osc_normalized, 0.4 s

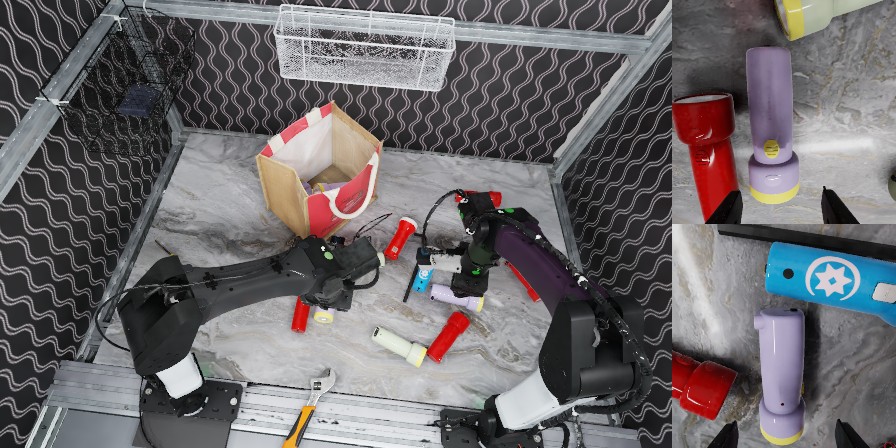R 288 -241 91, -1 0 -100, 98 -18 -1, 57. L 221 48 90, 20 -3 -98, -7 -100 1, 47. Camera -85 20 884, 53 4 -85, 11 -99 2

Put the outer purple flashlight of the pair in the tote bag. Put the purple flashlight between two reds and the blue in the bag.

[0.000, 0.000, 0.000, 0.000, 0.000, 0.000, -0.24, 0.000, -0.003, 0.002, 0.003, 0.008, -0.004, -0.02]
